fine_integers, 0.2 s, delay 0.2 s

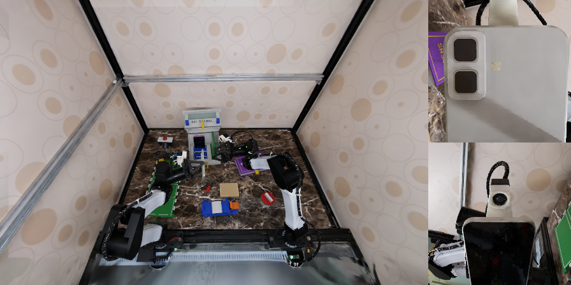R 360 46 215, -19 98 10, 17 13 -98, 92. L 285 121 211, 43 -90 -5, -17 -13 98, 71. Camera -130 60 887, 64 -1 -76, -1 -100 0
35981,4600,21494,-14463,-2872,14,9168,28462,12103,21070,16317,1899,5015,7104

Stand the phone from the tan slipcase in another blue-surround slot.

35927,6835,21222,-14604,-2441,125,9190,28480,12103,21090,16318,1894,5016,6002
